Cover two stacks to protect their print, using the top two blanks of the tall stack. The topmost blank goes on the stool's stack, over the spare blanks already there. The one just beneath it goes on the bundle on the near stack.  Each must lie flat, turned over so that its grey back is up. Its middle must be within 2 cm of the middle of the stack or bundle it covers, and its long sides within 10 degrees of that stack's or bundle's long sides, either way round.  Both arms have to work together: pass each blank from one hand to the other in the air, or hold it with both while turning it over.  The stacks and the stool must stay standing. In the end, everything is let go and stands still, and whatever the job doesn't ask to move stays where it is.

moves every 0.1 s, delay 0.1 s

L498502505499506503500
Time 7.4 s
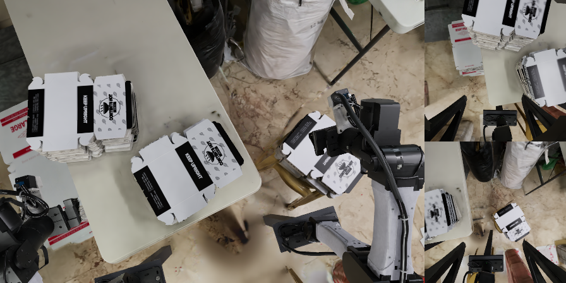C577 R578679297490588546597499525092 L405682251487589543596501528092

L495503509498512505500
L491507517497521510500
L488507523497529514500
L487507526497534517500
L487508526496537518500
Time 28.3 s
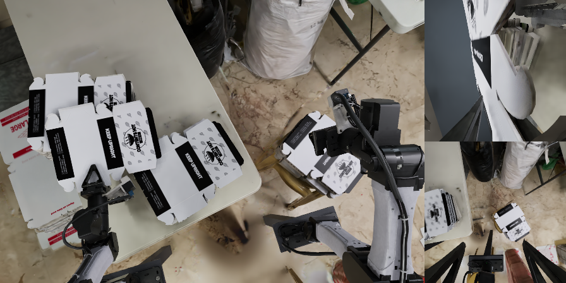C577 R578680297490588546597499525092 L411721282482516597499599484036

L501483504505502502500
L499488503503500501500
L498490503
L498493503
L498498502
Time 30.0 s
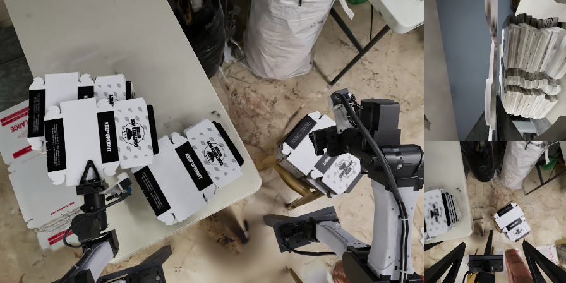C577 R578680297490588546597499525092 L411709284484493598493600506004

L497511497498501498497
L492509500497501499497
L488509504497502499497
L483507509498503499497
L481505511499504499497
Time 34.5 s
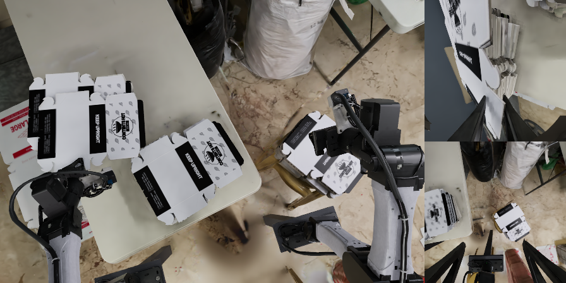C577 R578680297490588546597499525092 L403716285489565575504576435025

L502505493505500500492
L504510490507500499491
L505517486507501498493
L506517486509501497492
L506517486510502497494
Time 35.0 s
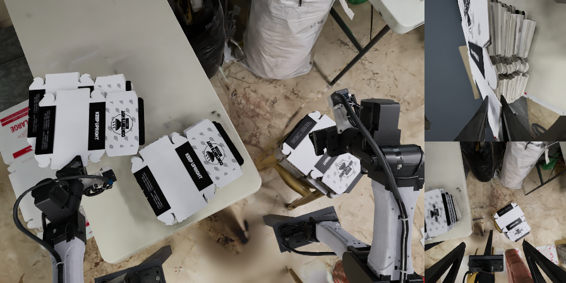C577 R578680297490588546597499525092 L402712287486550586500586449017

L506517486510502497493
L506518486510502497495
L505517487510502497495
L505517487511502497500
L505517488511502497500
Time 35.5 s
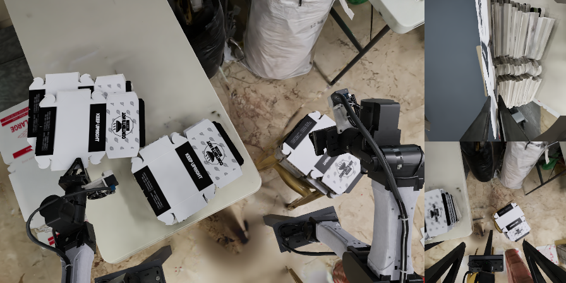C577 R578680297490588546597499525092 L403710286487526596495596473009

L505523488510502495500
L504523489510502495500
L503521490510502495500
L503521491508502494493
L503520491506502494493
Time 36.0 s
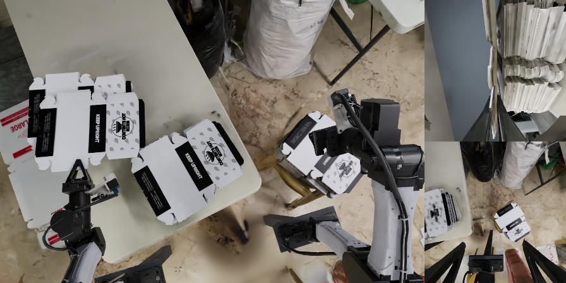C577 R578680297490588546597499525092 L403710285488502599491600497004

L502518492502501493500
L501516492498501493500
L501512492498501494500
L501509492498500496497
L501510492498500496497
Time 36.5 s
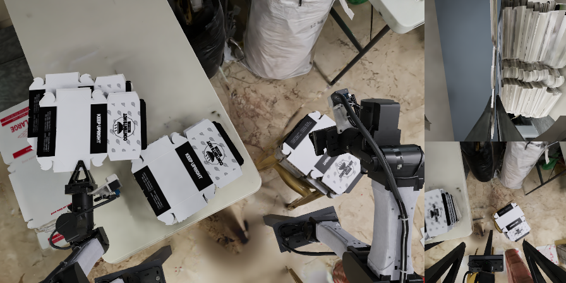C577 R578680297490588546597499525092 L404712285489498599493600501004

L500511492497500496497
L500507494498500497497
L500503497
L501501498
hold
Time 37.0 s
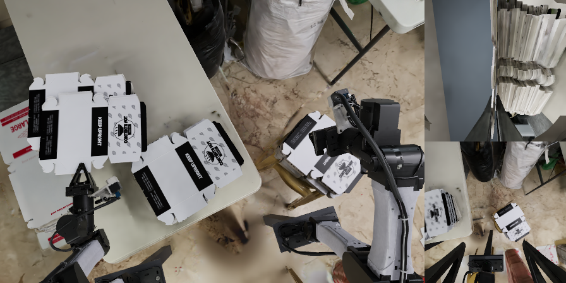C577 R578680297490588546597499525092 L403714283489501599496600499004

hold
hold
hold
hold
hold
hold
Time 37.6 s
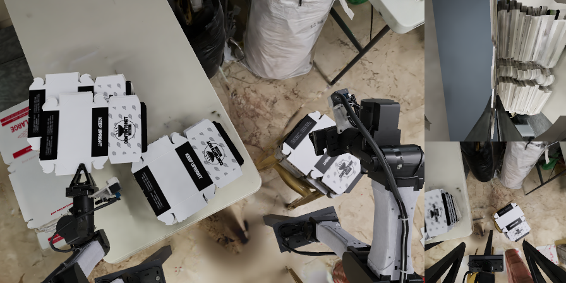C577 R578680297490588546597499525092 L404714283489501599496600499004

hold
L500501500
L500503500
L500503500500500500514
L500504500500500500513
L500503500500500500519
L499502499499500500510
L499503496498500500507
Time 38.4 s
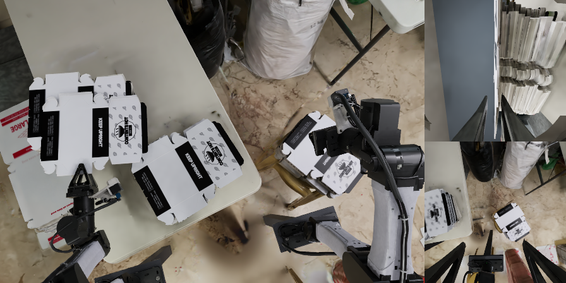C577 R578680297490588546597499525092 L404715282490501599497600498023

L500501493498500500500
L501496491499500501500
L501495490499500502500
L501495490
L501496491499500502500
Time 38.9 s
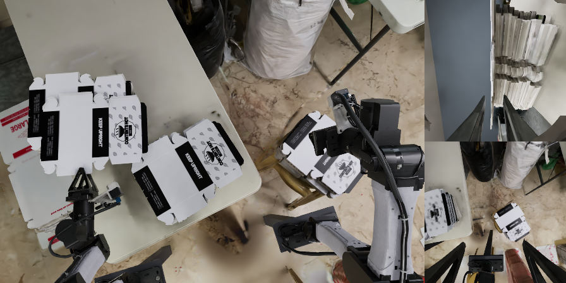C577 R578680297490588546597499525092 L404716278489506599499600494028

L501497495500500502492
L501496497501500503492
L500497499
L499496500
L499495501501500503500
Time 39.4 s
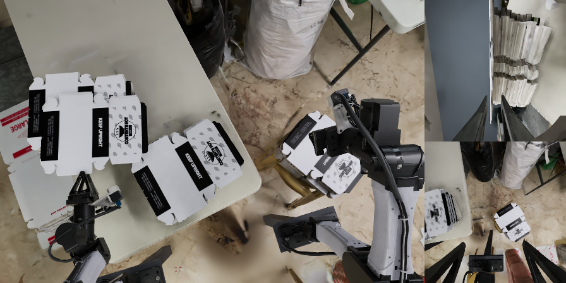C577 R578680297490588546597499525092 L405717276489507599499600492020

L499495501
L499495501
L499497501
L499498501
L499498501
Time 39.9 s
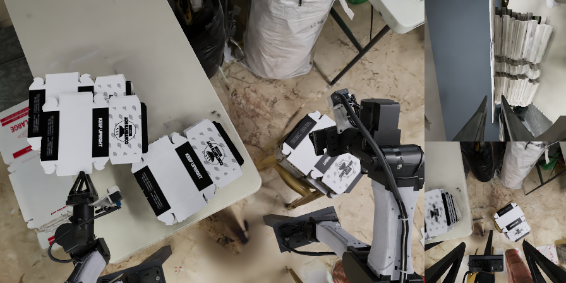C577 R578680297490588546597499525092 L405716276489507599497600493020

L499498501
L499498501
L500498501
L500498501
L500498501
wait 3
L499498502501500500493
L499498503501500500493
L499498503
L500499502
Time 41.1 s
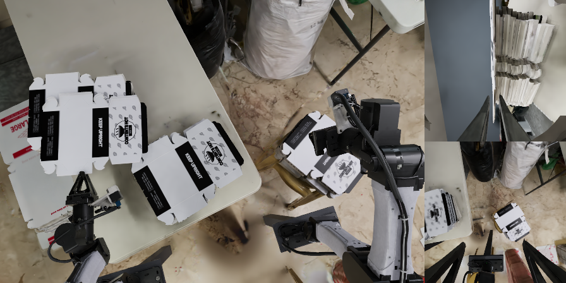C577 R578680297490588546597499525092 L404715276489506599497600494014

hold
hold
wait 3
L499501501
L499502501
hold
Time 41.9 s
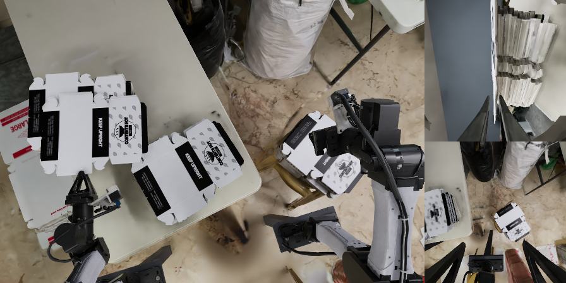C577 R578680297490588546597499525092 L404715277489506599496600494014

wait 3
L500500498
L501500496
L501500496
L501500497
L501500497
L501500497
L501500497
L501500497
L501500497
L501501497
L501502497
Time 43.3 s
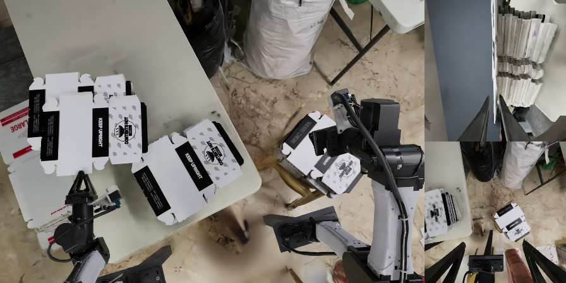C577 R578680297490588546597499525092 L404715277489505599497600494014

L502503497
L502503498
L502504498
L501503499
L501502499
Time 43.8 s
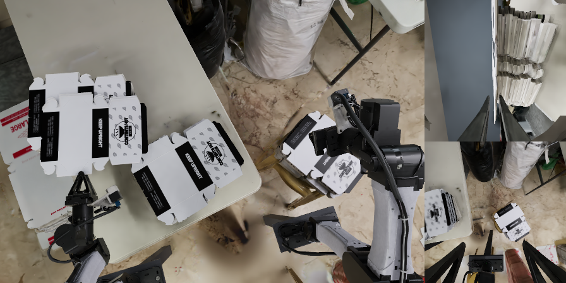C577 R578680297490588546597499525092 L404715276489505599497600494014

hold
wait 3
L500502500500500500507
L500503500500500500507
L500502499
L500502498
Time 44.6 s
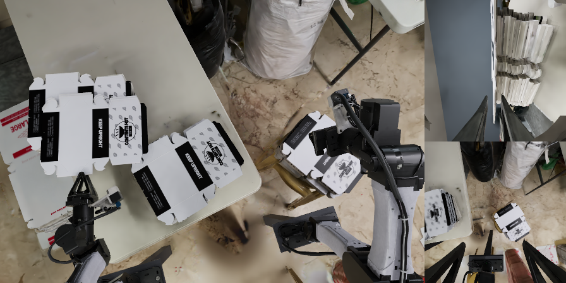C577 R578680297490588546597499525092 L405715276489506599497600494020

L500502498
hold
hold
hold
hold
hold
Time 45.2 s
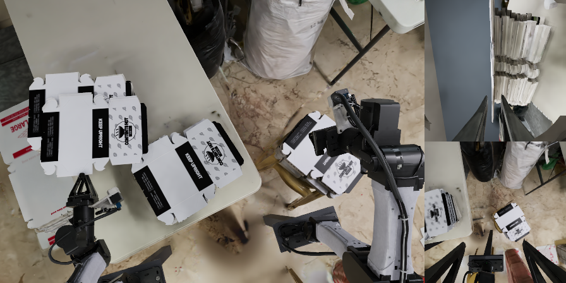C577 R578680297490588546597499525092 L405716275489506599497600493020

hold
hold
hold
hold
L499501500499500500480
L499501500499500500480
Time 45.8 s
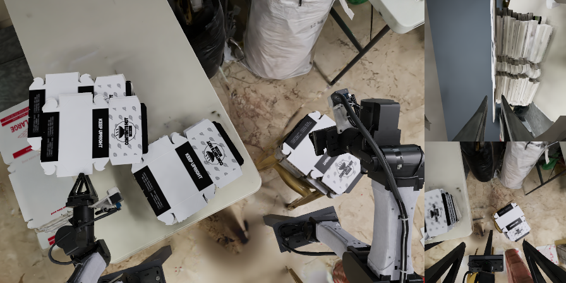C577 R578680297490588546597499525092 L405715275489505599497600494012

hold
hold
hold
hold
hold
hold
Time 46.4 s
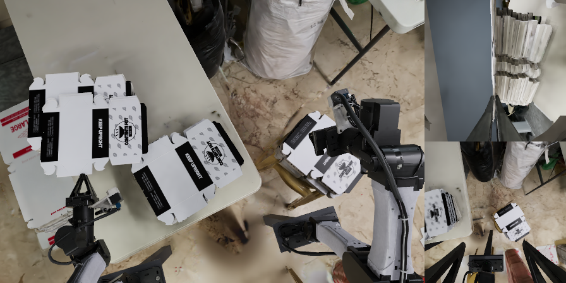C577 R578680297490588546597499525092 L405715275489506599497600494002

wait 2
L500498501502500500499
L500496501503500500499
L500495499504500500499
L501493497505500500499
L501495493504500500499
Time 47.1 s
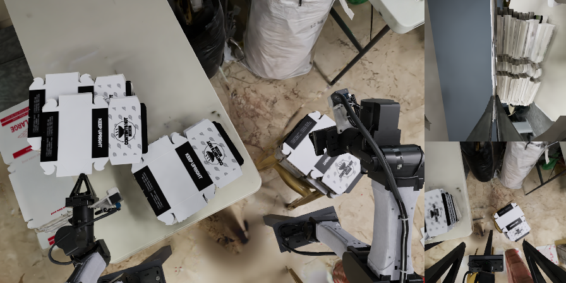C577 R578680297490588546597499525092 L404714275489504599496600496002

L502500490
L503502488
L504498489501501499499
L504497491500501499499
L504498494499501499499
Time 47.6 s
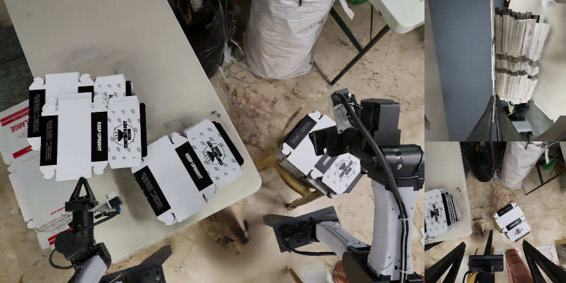C577 R578680297490588546597499525092 L404716272489505599497600495002

L504499496499500500514
L503500497499500500513
L502499498499500500526
L502496499500500501518
L502493503500500502519
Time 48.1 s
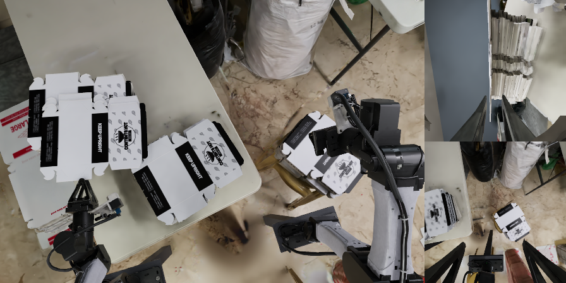C577 R578680297490588546597499525092 L405717271489510599499599490031

L503490506500500502510
L502491509500499502505
L502487513502499503500
L499488512503499503494
L498491510502498502494
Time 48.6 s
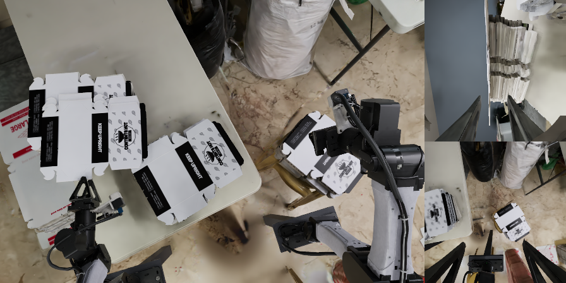C577 R578680297490588546597499525092 L407717272491512599499599488039

L498493508
L498491507502499502500
L497492506
L497492506
L497492506
L497492506
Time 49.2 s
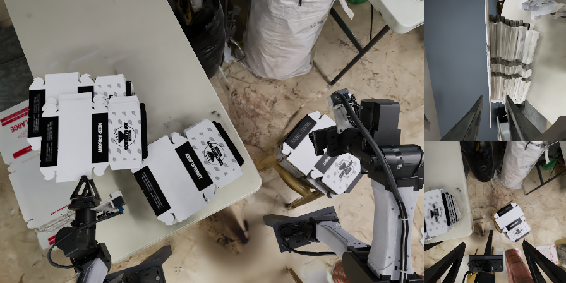C577 R578680297490588546597499525092 L407717273490512599498599488036

L498495504
L499498502
hold
L500498501
hold
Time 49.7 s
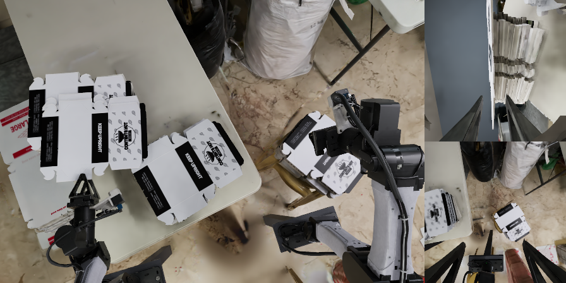C577 R578680297490588546597499525092 L406716274489511599498599488036

hold
hold
hold
hold
L500500500500500500464
L500500500500500500464
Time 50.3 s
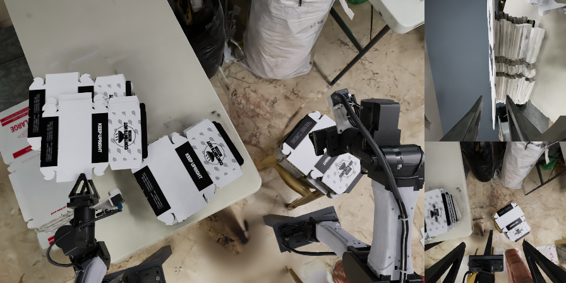C577 R578680297490588546597499525092 L406716274489511599497599489024

L500500500500500500489
L501506498
L501507498
L501507498
R494500503503503502500 L501486498499500498498
R488500506506506505500 L501464498499501498498
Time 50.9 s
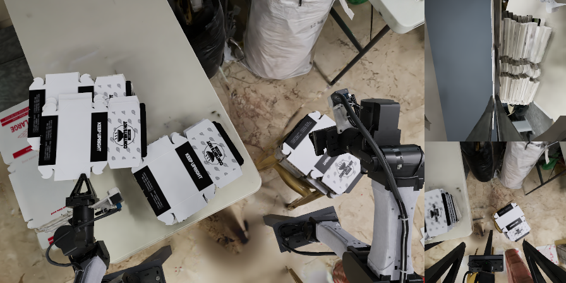C577 R578679298490588546597499524092 L406713275489509599497599490003

R478501507510511510500 L502447498502502499498
R472501506512514514500 L501438500506503499498
R470500503512516518500 L504435502508503496498
R471500502510518520500 L510429504510503492498
R471501500508517523500 L518430505511501481499
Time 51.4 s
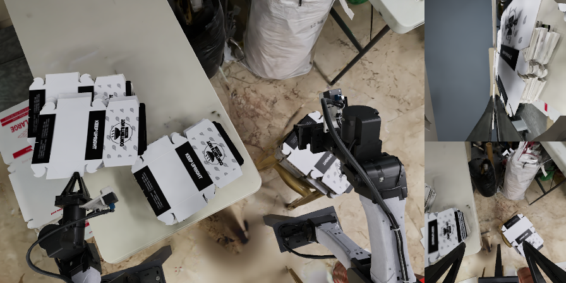C577 R565679302481574564598512516092 L407697275491514599503599486002

R471501500507516525500 L526433506511500470499
R472502498506515526500 L532440507511497457499
R472501496505514527500 L534443508512494448499
R473501494503512528500 L537449509511492441499
R474501493502511528500 L537454509510491437499
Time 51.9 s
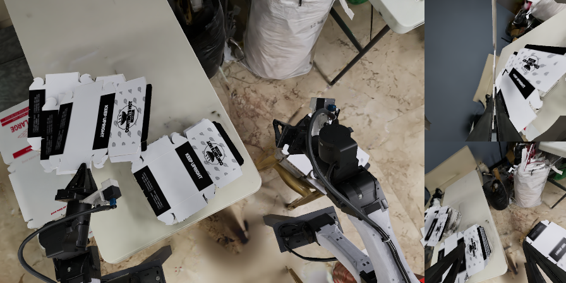C577 R552678303469558575592539508092 L422681278499512599543590490002

R474501492501509529495 L536460509509490435499
R474502490500507529495 L534466509509489434499
R475502488498506529500 L533476510507490433499
R475502487497504529500 L533483511506490433499
R475502487496503529500 L534483511507490432499
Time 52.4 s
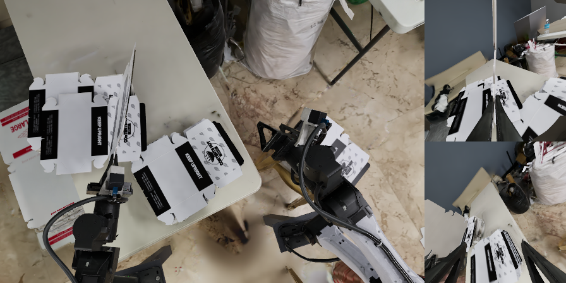C577 R537676299453537580569572507088 L444675283502510599596528495002

R475503486495502529500 L535482511508490432499
R475504484494500528500 L534484511507490431499
R475505482493499528500 L535486512506491431499
R475505481492497528495 L535488512506492431499
R475506481491496527495 L537490512506493431499
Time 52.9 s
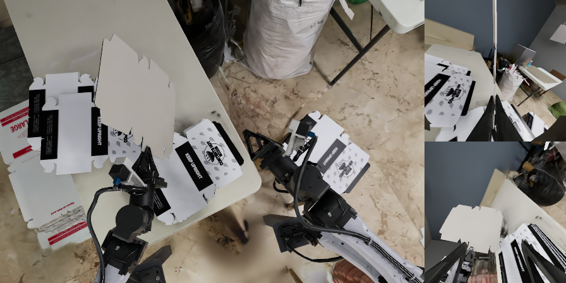C577 R525675293439518577537593508085 L464677288502508600588452502002

R472508479489494525500 L535492511505494431499
R469509478488492524500 L533493511505494431499
R465513480489490520500 L526493509505494436499
R462518482489489515500 L521494508505495442499
R468521487491491508495 L512495506504496455499
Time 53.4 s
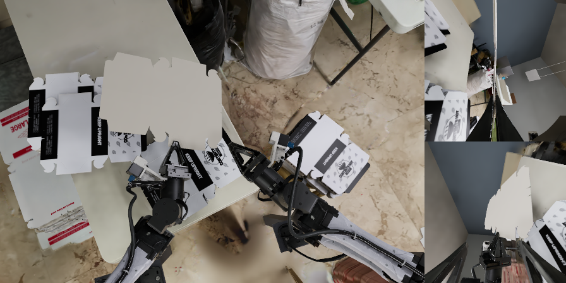C577 R512674285427502568506600504083 L479682292502507600537407506002

R475518490493493504495 L508496505504497466499
R486512494496496501500 L503491503504498478499
R493508495497497500500 L501489502504498486498
R496506496 L500488501504499491498
R497504496 L500488501504499494499
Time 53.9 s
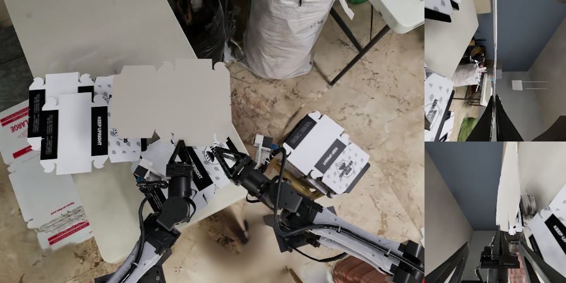C577 R505678283423502564501600498079 L481684293500506600506400506002

R497505497 L501489501504499495499
R497504497 L501489501503499496499
R497505497 L501492501502500498498
R498504498 L500492501
R499504499 L500494501
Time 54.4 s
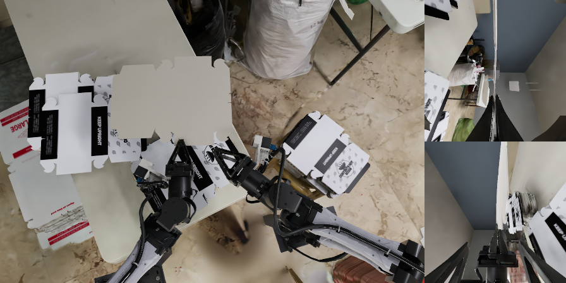C577 R505679283422503562501600497079 L482682293500504600502400504002

L500496501
L500497501
hold
hold
hold
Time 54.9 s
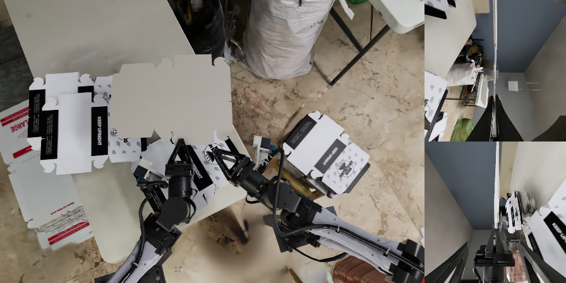C577 R505679283422503562501600497079 L482681293500503600501400503002

hold
R497500506
R494500512
R491500518
R491494522
R492487524501501503500
R492479523502501504500
